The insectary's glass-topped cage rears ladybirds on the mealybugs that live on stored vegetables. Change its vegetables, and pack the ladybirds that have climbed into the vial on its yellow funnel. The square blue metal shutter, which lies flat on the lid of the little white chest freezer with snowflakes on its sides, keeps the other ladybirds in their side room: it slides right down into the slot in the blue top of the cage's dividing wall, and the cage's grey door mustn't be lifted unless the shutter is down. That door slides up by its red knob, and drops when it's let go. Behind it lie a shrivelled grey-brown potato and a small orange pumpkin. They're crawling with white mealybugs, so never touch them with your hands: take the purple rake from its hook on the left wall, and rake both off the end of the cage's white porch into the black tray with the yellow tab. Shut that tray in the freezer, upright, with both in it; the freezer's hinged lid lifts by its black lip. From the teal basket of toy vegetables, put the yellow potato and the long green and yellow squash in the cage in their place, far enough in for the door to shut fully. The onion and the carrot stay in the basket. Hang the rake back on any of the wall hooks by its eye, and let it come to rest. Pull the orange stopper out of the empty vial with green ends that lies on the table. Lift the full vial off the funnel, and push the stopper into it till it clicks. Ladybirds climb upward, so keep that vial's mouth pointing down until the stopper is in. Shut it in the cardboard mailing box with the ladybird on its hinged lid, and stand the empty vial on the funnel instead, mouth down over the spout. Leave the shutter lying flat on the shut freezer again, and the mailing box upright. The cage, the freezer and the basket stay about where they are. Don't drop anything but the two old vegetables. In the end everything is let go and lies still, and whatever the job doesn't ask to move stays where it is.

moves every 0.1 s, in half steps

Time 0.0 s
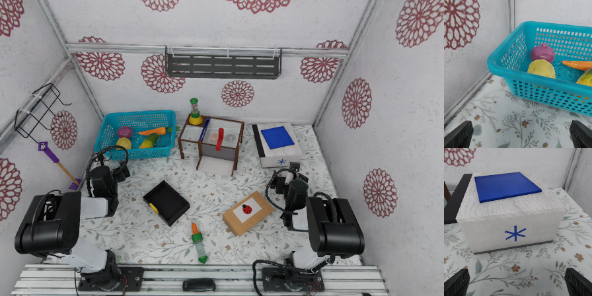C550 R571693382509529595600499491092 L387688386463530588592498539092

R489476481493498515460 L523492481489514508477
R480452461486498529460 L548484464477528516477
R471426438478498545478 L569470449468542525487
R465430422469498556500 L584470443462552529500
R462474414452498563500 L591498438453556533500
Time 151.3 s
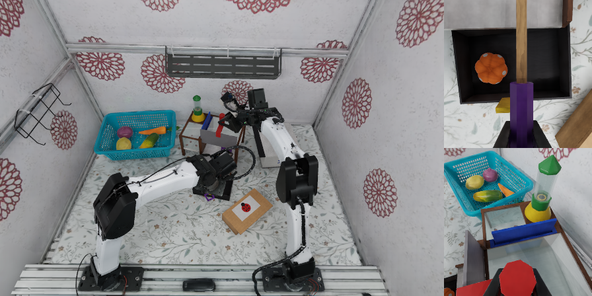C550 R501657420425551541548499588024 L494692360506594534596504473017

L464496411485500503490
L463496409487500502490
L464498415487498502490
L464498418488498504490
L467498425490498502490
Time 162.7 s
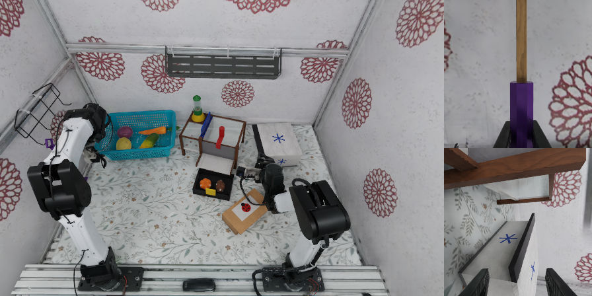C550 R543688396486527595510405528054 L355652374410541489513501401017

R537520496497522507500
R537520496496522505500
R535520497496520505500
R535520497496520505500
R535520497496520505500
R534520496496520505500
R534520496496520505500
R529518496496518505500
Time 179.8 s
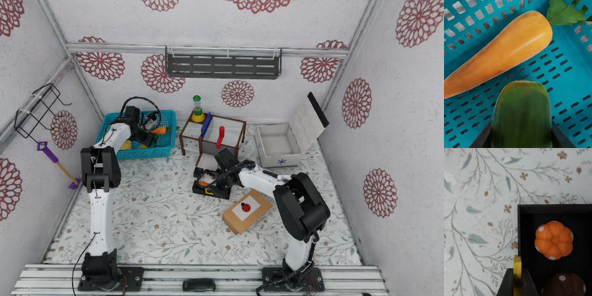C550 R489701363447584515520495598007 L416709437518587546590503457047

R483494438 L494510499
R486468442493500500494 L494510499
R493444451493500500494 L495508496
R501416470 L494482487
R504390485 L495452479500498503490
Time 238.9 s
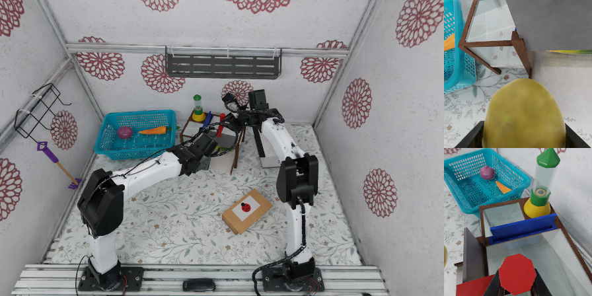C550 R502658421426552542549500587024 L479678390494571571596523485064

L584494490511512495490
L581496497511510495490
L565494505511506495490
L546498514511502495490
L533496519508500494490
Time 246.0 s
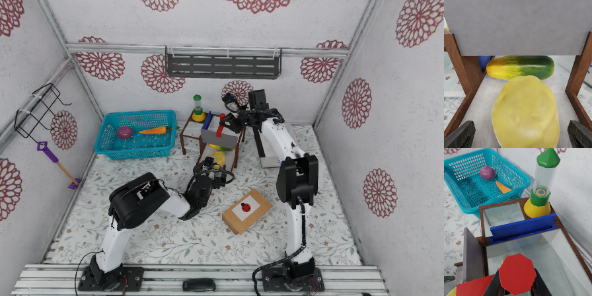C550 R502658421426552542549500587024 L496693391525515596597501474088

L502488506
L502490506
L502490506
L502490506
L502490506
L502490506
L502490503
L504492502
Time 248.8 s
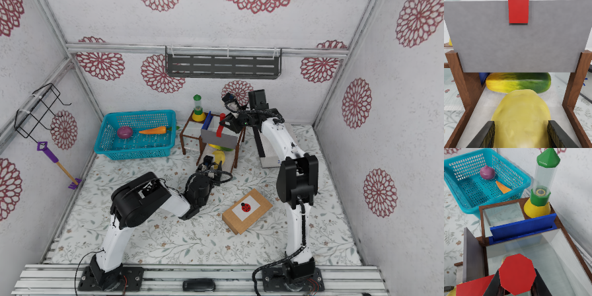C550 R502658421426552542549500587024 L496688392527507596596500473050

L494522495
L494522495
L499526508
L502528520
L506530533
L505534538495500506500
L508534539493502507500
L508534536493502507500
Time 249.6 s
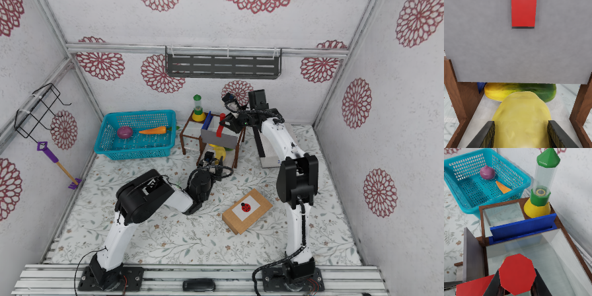C550 R502658421426552542549500587024 L497688399526504596597498474050

L507534524491502509500
L507538520491502509500
L507536517490502510500
L507536520491502509500
L505536518491502511500
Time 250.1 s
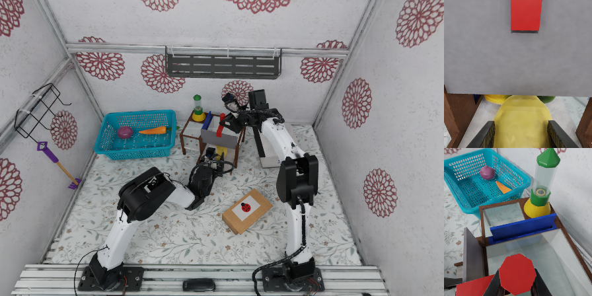C550 R502658421426552542549500587024 L499688403526503596597498474050

L504536517491502509500
L504536517491502509500
L506536515491502509500
L502536510491502509500
L502536506490502510500
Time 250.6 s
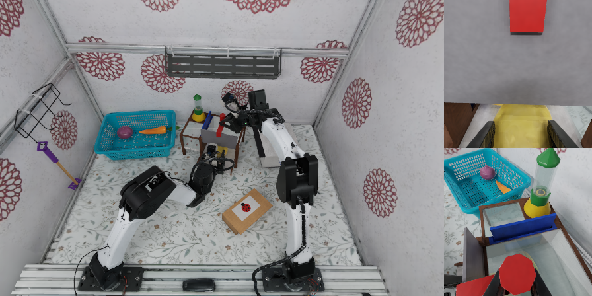C550 R502658421426552542549500587024 L499688406526503596596498474050

L501536502490502510500
L501536502491502509500
L501536502491502509500
L501536502491500509500
L500536500491500509500
L500534500491500509500
L500536500491500509500
L500536500491500509500
L500536500491500509500
L500536500491500509500
L500536500491500509500
L504536512490500510500
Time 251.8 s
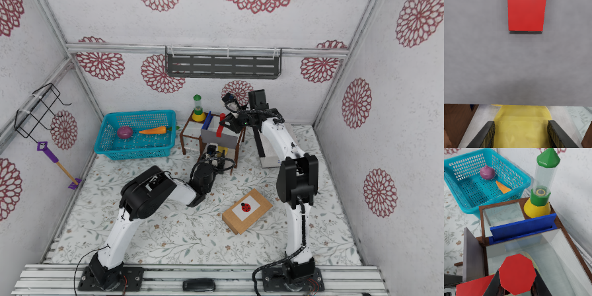C550 R502658421426552542549500587024 L500688406527503596596498474050

L506538525490500510500
L507536534490502510500
L507536537490502510500
L505536535490502510500
L507534534491502509500
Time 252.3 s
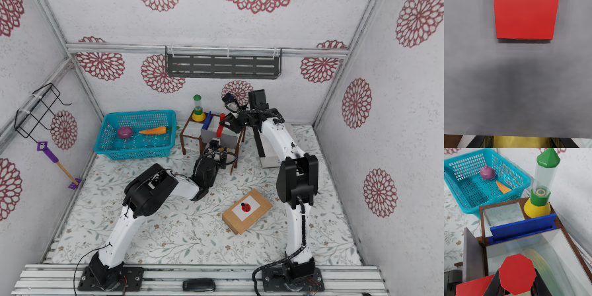C550 R502658421426552542549500587024 L502688413526503596596498474050

L505534531491502509500
L504534527491502509500
L501532519491502509517
L499532516490502507517
L497528510492502506510
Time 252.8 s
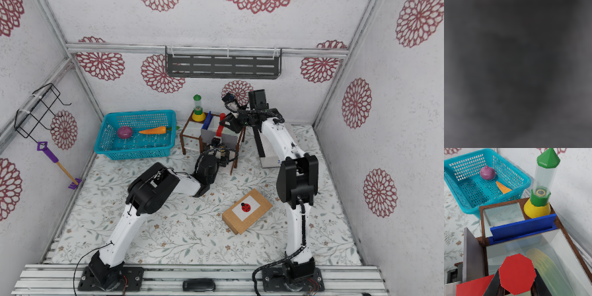C550 R502658421426552542549500587024 L502691417526506596597501474066

L503512500
L502508499
L502508499
L495502476
L488498452496500498500
L479500425491500501500
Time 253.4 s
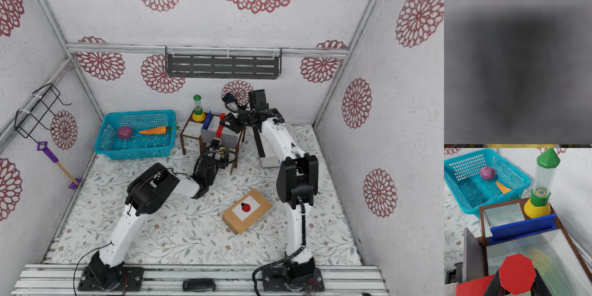C550 R502658421426552542549500587024 L501693415526507596596501473067

L471494410487498502500
L480488423488500504500
L480486423485500503500
L470482423485500503500
L469478431487498502500
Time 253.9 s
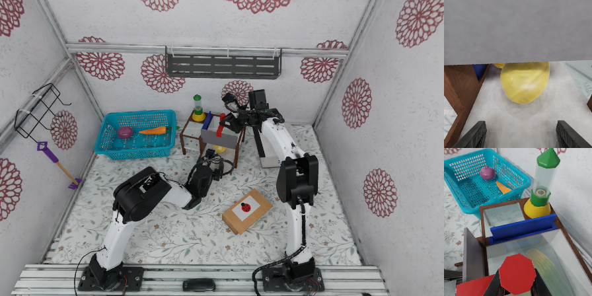C550 R502658421426552542549500587024 L495696400526520594596504473067

L458468437484498499479
L451462441482498495479
L451464449484498494488
L452464453482498495488
L454474459482498495489
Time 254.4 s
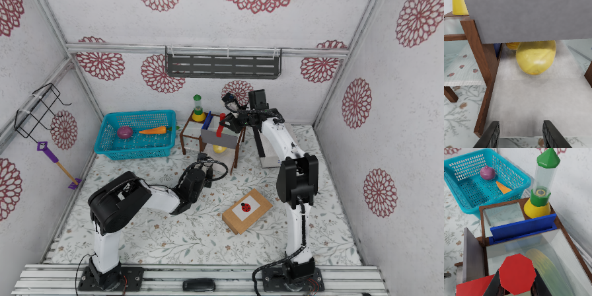C550 R502658421426552542549500587024 L487694389525532591596504472039

L448484461480498499494
L460484474486498498500
L467486491489498495500
L471490501492498496500
L472488505494498495500
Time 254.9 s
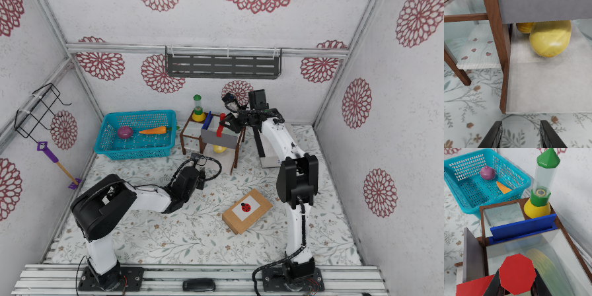C550 R502658421426552542549500587024 L479695387523543588596505473036

L476480505497500492500
L487472502499500491500
L491468504501500492500
L493466507503500490500
L492464513506500491500
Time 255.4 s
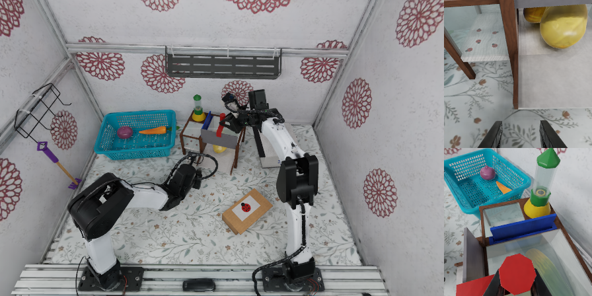C550 R502658421426552542549500587024 L476697388522547585596505473036

L495460513507500490500
L500456510507500490500
L507454507509502489500
L509454506510500490500
L507452507510500490500
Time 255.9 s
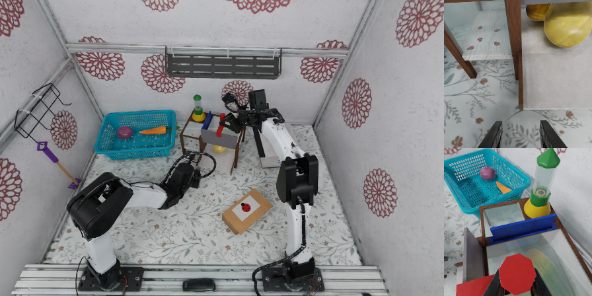C550 R502658421426552542549500587024 L475698389523549584596503472036

L506452508510500490500
L507452507510500490500
L506452508512500489500
L506450508512498489500
L506450508512498489500
L506450508512498489500
L506452508512498489500
L506450508512498489500
L506454508510498490500
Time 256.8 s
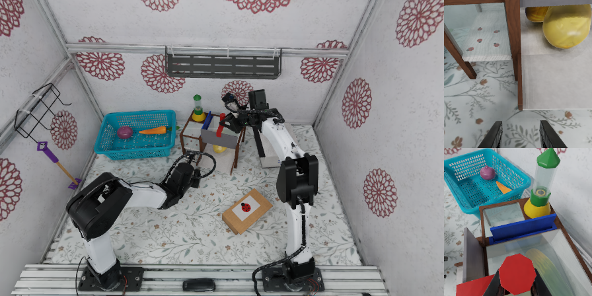C550 R502658421426552542549500587024 L475697389523548585596503472036

L506456508510498490500
L505458507510498490500
L505460507509498491500
L505460507509498491500
L505462507509498491500
L503462505509498491500
L503462505509498491500
L503462505509498491500
L503462505509498491500
L503464505509498491500
L503468505508498494500
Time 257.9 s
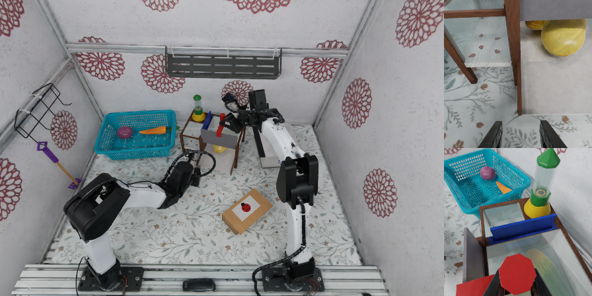C550 R502658421426552542549500587024 L475694389524546586596502472036

L503478505507498495500
L502486503505498497500
L502486503505498497500
L502488503505498497500
L502488503505498497500
L502486503505498497500
L502488503
L502488503
L502488503
L502488503
L502488503
L502488503
L501492502
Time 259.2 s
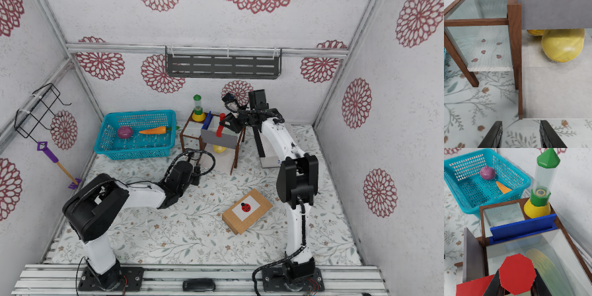C550 R502658421426552542549500587024 L475693390524544587596501473036

L501494502
L501496502
L503496500
L502496499
hold
L528492505507500495475
L554488511513500494475
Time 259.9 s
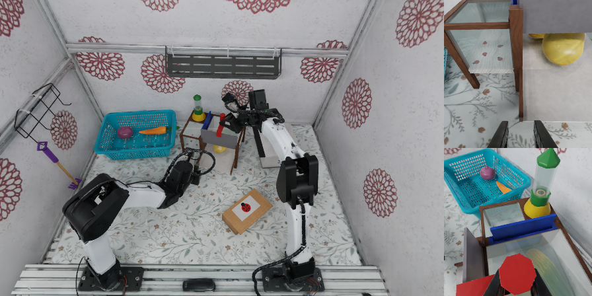C550 R502658421425552542549500587024 L476691391524542588596501474018

L575492523517500493487
L584508529517502496500
L571526535513500498500
L563528541513498498500
L554524545513498501500
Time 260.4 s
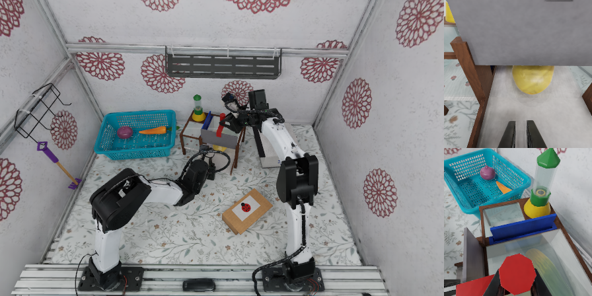C550 R502658421425552542549500587024 L492690397526530592596498473012

L547522545513498501500
L531520544510500503500
L520522545507500503500
L513524540503502505500
L511526536503502505500
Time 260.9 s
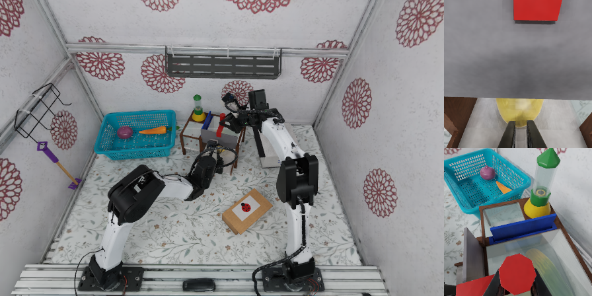C550 R502658421425552542549500587024 L499689406526523594596497474012

L505530535502502506500
L504534534500504507500
L505534531499504508500
L506534530497504507500
L496532491493504507500
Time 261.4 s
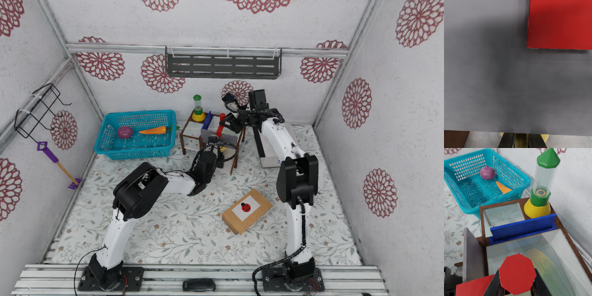C550 R502658421425552542549500587024 L499688412525520595597497475012

L485536454490504510500
L469540424484504512500
L459528414482504513500
L472512432486502508500
L466502438486502505510
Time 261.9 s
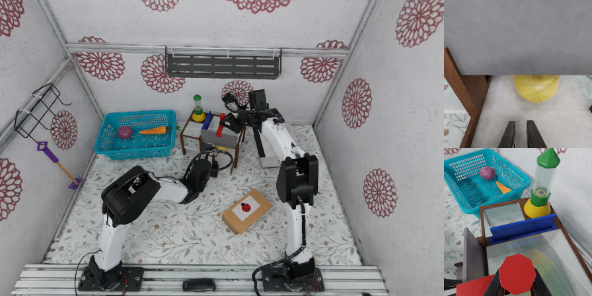C550 R502658421425552542549500587024 L493691401525527593596500474014

L455508436483502507510
L452520443481502508506
L452520443481502508514
L456522448481502508514
L455528446480504509508
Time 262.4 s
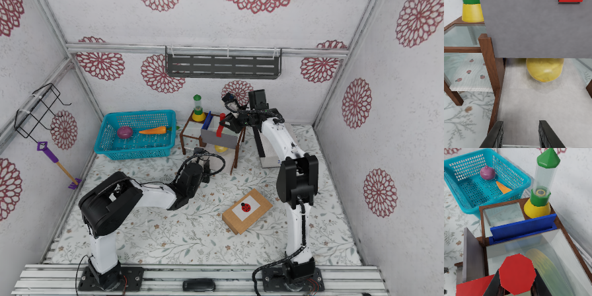C550 R502658421425552542549500587024 L484688391524533591597500475034

L470528460483504507500
L471530476483504507500
L469538488483504507500
L464540491483504510500
L465536493484502509500
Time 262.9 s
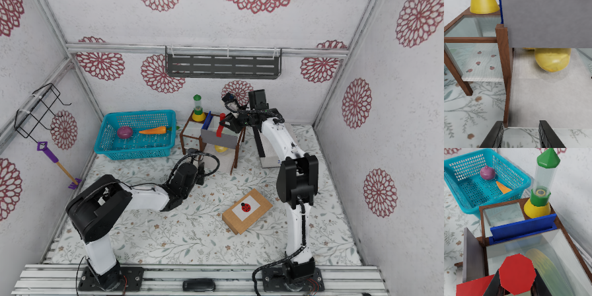C550 R502658421425552542549500587024 L479689389524537590597499474034

L476530490486504508500
L481530491487504506500
L482530495487504506500
L480530499489504508500
L483530497490504507500
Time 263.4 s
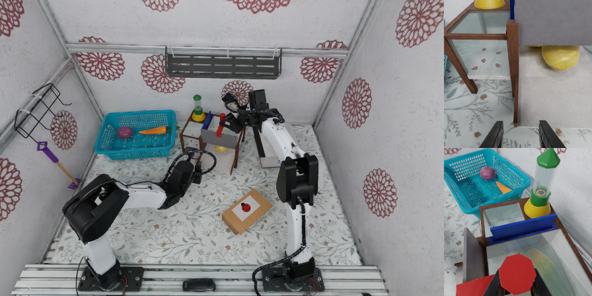C550 R502658421425552542549500587024 L476689390524540589597499475034

L489524495492504506500
L495520493493504507500
L495520493493504507500
L495520493493504507500
L495518493495504506500
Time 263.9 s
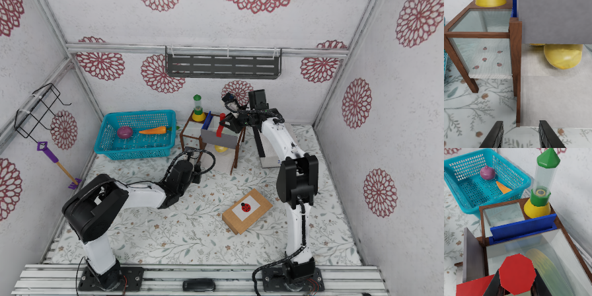C550 R502658421425552542549500587024 L476690391524540588597499474034

L495518493495504506500
L495518493495504506500
L495518493495504506500
L495518493495504506500
L495518493495504506500
L495518493495504506500
L495516493493502505500
L497514495
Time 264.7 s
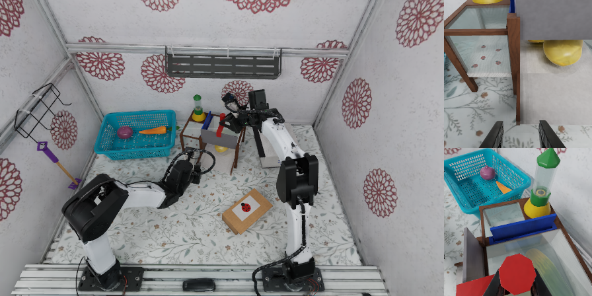C550 R502658421425552542549500587024 L476691390525542587596500473034

L497512495
L498508497
L496506498
L496506498
L498504497
L498504497
L498504497
L499504498
L499504498
L499504498
L499504498
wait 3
R500522500
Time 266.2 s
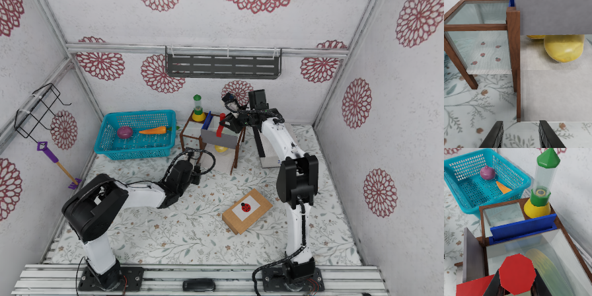C550 R502659421425552542549500587024 L476692390525543587596500473034

R500544500
R500566500 L503508518502500499495
R500570503 L508514536502500499495
R500560503 L511520546
R498552501 L517522552
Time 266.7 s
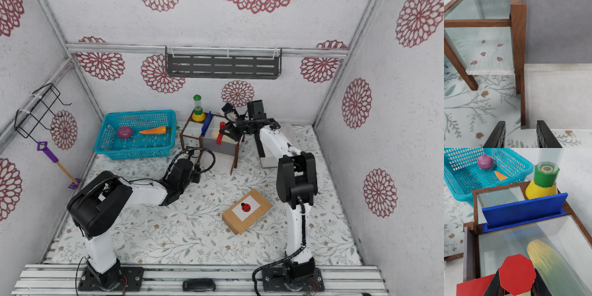C550 R502671421426552541549500587024 L475695394523545586596501474030

R500544500 L518516543
R500538500 L518508539506502498500
R500526500501502502537 L517506535508502497500
R500518500500502500537 L515506531508500497500
R502510506502504499527 L513504525506500498469
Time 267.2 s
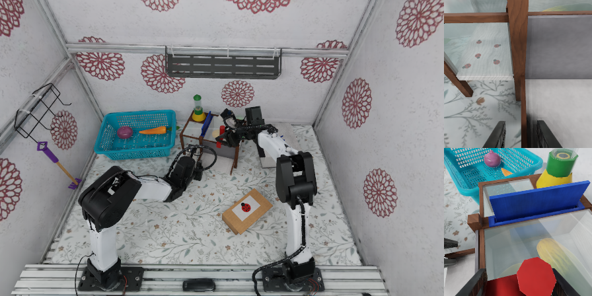C550 R500676418422551537545503589059 L477698398524544586596501473021

R515506518505510497500 L511500519505500497469
R523506525505514497500 L510494517505500497488
R524506527504514495500 L507494517506500498495
R524506527504514495500 L507494517506500498495
R524506527504514495500 L507494517506500498495
R542484514504514495500 L507494517
R559464505504514495500 L507494517
R554464501502514496500 L507494517
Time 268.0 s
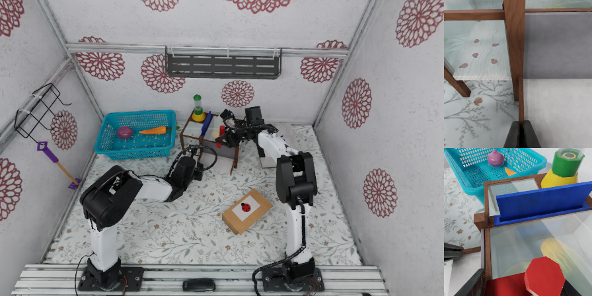C550 R501675417422551536544503590060 L477698398524544586596500473005

R564442494506522498500 L507494517
R566432490510530498500 L507494517
R558448498510528498500 L507494517
R546452507513542498489 L503512508500500503495
R535462512514556500489 L500528497493502507495
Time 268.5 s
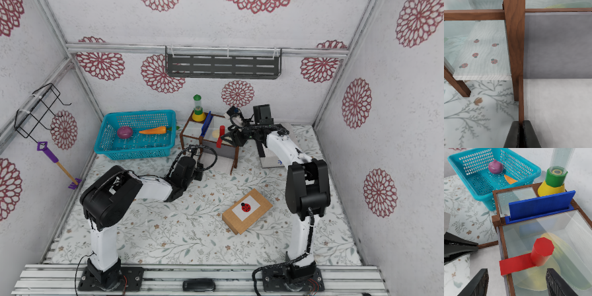C550 R506666410425550542550503586053 L477698398524544586596500473005

R533470509514568502478 L498538487491500509495
R525454514521574505484 L497548475488498511495
R526440523526578506492 L497544468488496511495
R535436529527582508500 L490540465490492510495
R542438529529584509500 L491540460490490510495
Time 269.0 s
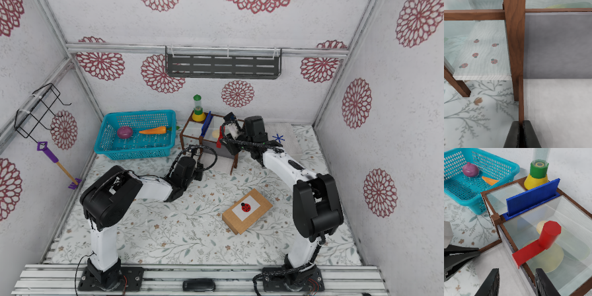C550 R504664403441550563573500568034 L477698398524544586596500473005

R546442527527586510500 L489538454491488511495
R547446521527588510500 L490538451489486512495
R550446519528588512500 L487538450489486512495
R554450514529590514500 L486538456488488514495
R559452510529590514500 L485538462488492514495
